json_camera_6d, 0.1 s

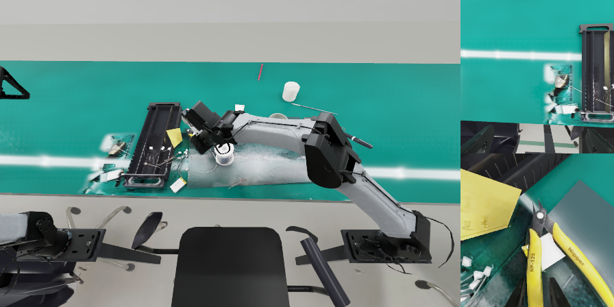R -113 -46 712, -41 7 91, 70 -62 37, 27. L -517 -134 430, 2 9 100, 100 1 -2, 95. Camera 597, -1 -53 -85
{"right": {"position": [-0.113, -0.046, 0.712], "rotation": [-0.584, -0.785, -0.207, 0.698, -0.616, 0.365], "gripper": 0.027}, "left": {"position": [-0.517, -0.134, 0.430], "rotation": [0.009, -0.995, 0.095, 1.000, 0.007, -0.019], "gripper": 0.095}}

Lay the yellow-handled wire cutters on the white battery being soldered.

{"right": {"position": [-0.107, -0.082, 0.640], "rotation": [-0.546, -0.795, -0.264, 0.699, -0.606, 0.381], "gripper": 0.027}, "left": {"position": [-0.517, -0.134, 0.430], "rotation": [0.009, -0.995, 0.095, 1.000, 0.007, -0.019], "gripper": 0.095}}
